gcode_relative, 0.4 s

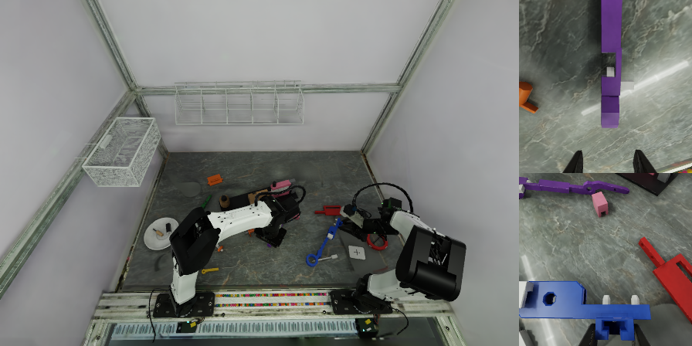R 260 -296 78, 36 62 -70, 87 -50 0, 26. L 202 7 79, 4 0 -100, -50 -86 -2, 40. Camera -114 58 871, 64 -2 -77, -2 -100 1

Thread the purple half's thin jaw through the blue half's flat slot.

T1 G91 G1 X0.0 Y0.0 Z0.0 A0.0 B0.0 C0.0 S14.1
T2 G91 G1 X6.1 Y-5.3 Z1.5 A0.2 B0.4 C0.5 S39.8
